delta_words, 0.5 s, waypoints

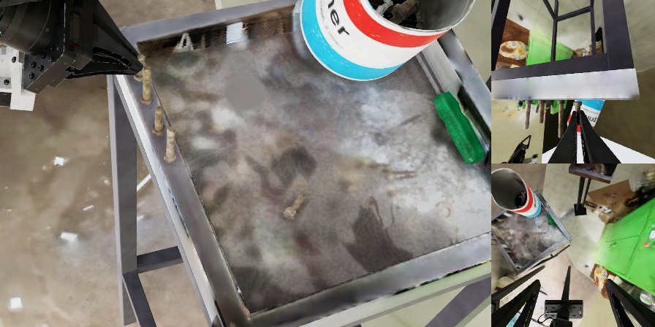R 351 390 195, 13 88 46, 97 -1 -25, 95. L -35 635 445, 80 59 5, -9 3 100, 7. Camera 692, 10 87 48, 99 -12 0

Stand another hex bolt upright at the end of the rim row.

R right 0 L down 4 away 1 tipaway 1 close 7
